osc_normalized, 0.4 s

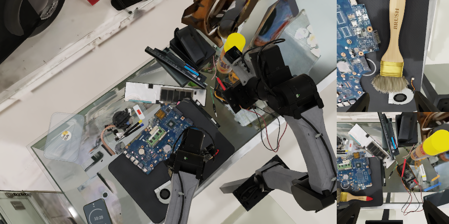R 276 -276 302, 46 -1 -89, 0 -100 1, 92. L 197 -27 102, 0 0 -100, -100 4 0, 66. Camera 161 59 1133, 20 -16 -97, -62 -78 0

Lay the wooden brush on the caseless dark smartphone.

[0.000, 0.000, 0.000, 0.000, 0.000, 0.000, -1.00, -0.003, -0.007, -0.069, 0.007, -0.008, -0.016, -0.43]
